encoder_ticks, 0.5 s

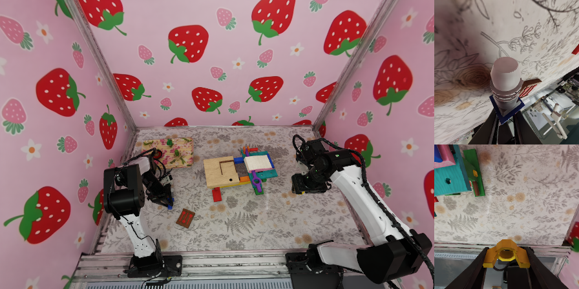R joints 12 75 75 -84 0 10, 217 -261 204, 11 2 -99, 3 -100 -2, 57. L joints 10 113 68 -73 21 19, 239 284 36, -36 -44 -82, 1 -88 47, 21. Camera -107 71 893, 63 -1 -78, -2 -100 0
2183,2898,2905,1089,2051,2160,57,2158,3333,2826,1215,2291,2270,21

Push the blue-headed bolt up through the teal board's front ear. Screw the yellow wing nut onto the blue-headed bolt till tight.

2212,2938,2978,1066,2042,1877,16,2159,3350,2814,1229,2265,2269,0
